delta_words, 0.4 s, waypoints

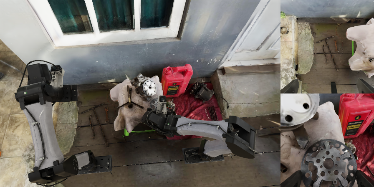R 79 833 344, -3 62 79, 100 8 -2, 85. L -346 641 339, -5 88 46, 100 1 9, 92. Camera 862, -2 88 47, 100 2 0

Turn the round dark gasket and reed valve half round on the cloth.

R left 1 up 5 away 1 tipaway 0 close 6 L right 0
